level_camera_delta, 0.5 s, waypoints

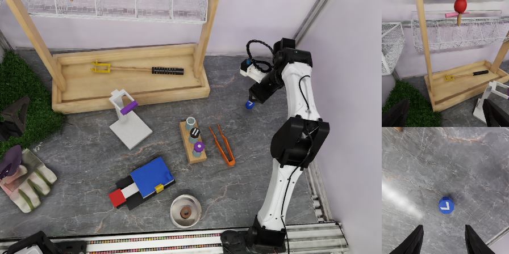R 330 760 510, -12 98 16, 69 -3 72, 54. L -359 519 299, 19 17 97, 98 1 -19, 90. Camera 865, 10 90 43, 99 -11 0

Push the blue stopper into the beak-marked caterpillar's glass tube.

R504520502498497503501 L500500500501500500501
